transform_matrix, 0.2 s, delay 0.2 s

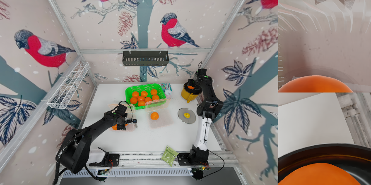R 600 -473 128, 55 -16 -82, -32 -95 -2, 69. L 254 184 42, 24 -14 -96, -97 5 -25, 84. Camera -50 58 804, 64 0 -77, -1 -100 -1
right matrix: 0.770 -0.316 0.554 0.600 -0.271 -0.948 -0.164 -0.473 0.577 -0.023 -0.816 0.128; gripper: 0.069
left matrix: -0.085 -0.968 0.237 0.254 -0.989 0.054 -0.137 0.184 0.120 -0.246 -0.962 0.042; gripper: 0.084

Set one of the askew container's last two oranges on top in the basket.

right matrix: 0.802 -0.275 0.530 0.600 -0.228 -0.962 -0.154 -0.474 0.552 0.003 -0.834 0.099; gripper: 0.087
left matrix: -0.092 -0.961 0.262 0.262 -0.991 0.062 -0.120 0.185 0.099 -0.270 -0.958 0.035; gripper: 0.077
